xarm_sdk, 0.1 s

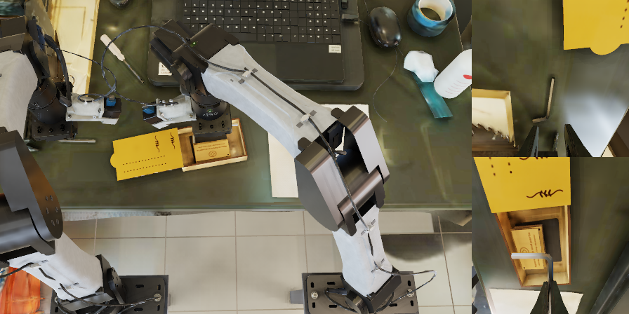R 307 42 62, 0 -2 -100, 100 9 0, 4. L 306 313 47, -3 0 -100, -99 -10 3, 28. Camera -7 23 823, 31 -3 -95, -2 -100 3
right.set_servo_cartesian([307.2, 42.0, 62.4, -179.8, 1.4, 95.1])
right.set_gripper_position(38)
left.set_servo_cartesian([305.6, 312.5, 46.8, 178.4, 0.0, -84.2])
left.set_gripper_position(258)

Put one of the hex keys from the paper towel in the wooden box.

right.set_servo_cartesian([307.3, 57.0, 53.6, -179.7, 0.9, 98.1])
right.set_gripper_position(0)
left.set_servo_cartesian([307.0, 321.5, 42.2, 178.8, 0.0, -87.8])
left.set_gripper_position(247)
